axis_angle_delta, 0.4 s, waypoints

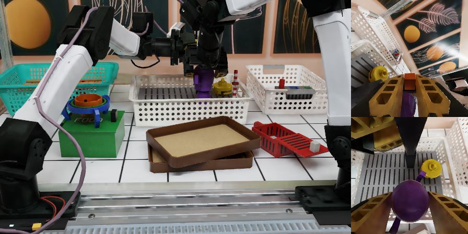R 422 -69 134, 64 1 -77, 0 -100 -1, 62. L 512 -68 188, -8 -100 -3, -43 1 90, 18. Camera -572 51 403, 93 -4 -37, -4 -100 0

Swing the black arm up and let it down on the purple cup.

right position: 0.1 0.0 -1.4; rotation: -0.58 0.81 -0.09 2.0; gripper: 4.8
left position: 0.0 0.0 0.0; rotation: 0.36 0.93 -0.02 0.1; gripper: 1.3
